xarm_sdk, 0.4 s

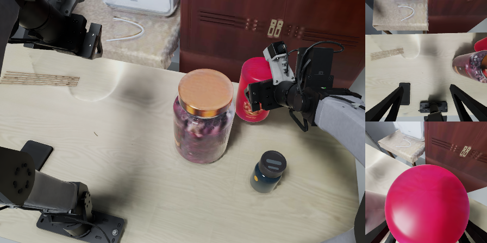R 405 -110 153, 65 41 -64, 53 -85 -2, 92. L 269 296 310, 48 0 -88, 0 -100 0, 92. Camera -125 -28 700, 56 14 -82, 25 -97 0
right.set_servo_cartesian([405.1, -110.2, 153.0, -178.6, -50.1, 30.9])
right.set_gripper_position(847)
left.set_servo_cartesian([269.1, 296.4, 310.4, -179.9, -28.6, -0.2])
left.set_gripper_position(850)

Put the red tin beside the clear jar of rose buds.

right.set_servo_cartesian([410.9, -109.2, 129.2, -179.0, -52.1, 31.2])
right.set_gripper_position(702)
